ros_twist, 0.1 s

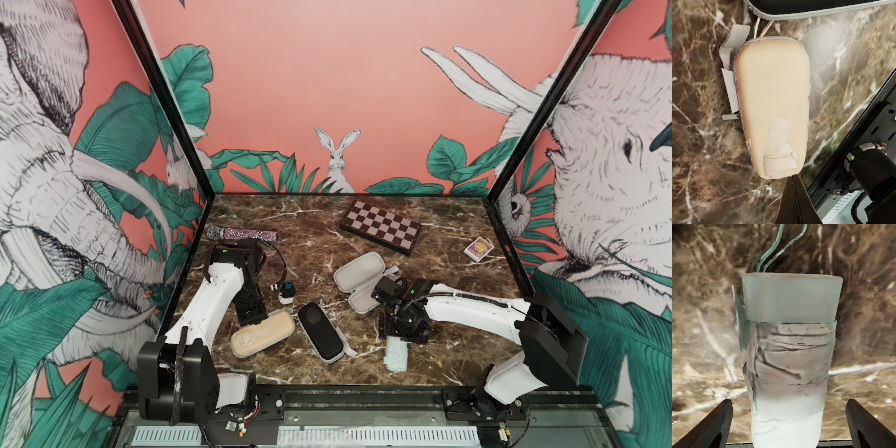R 157 -103 43, -1 0 -100, -12 -99 0, 80. L 174 282 116, -13 -6 -99, -91 -40 14, 0. Camera -129 87 894, 63 -2 -78, 0 -100 2

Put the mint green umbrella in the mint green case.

right_twist: {linear: {x: 0.000, y: -0.004, z: -0.039}, angular: {x: 0.00, y: 0.00, z: 0.00}}
right_gripper: {position: 0.079}
left_twist: {linear: {x: 0.000, y: 0.000, z: 0.000}, angular: {x: 0.00, y: 0.00, z: 0.00}}
left_gripper: {position: 0.000}
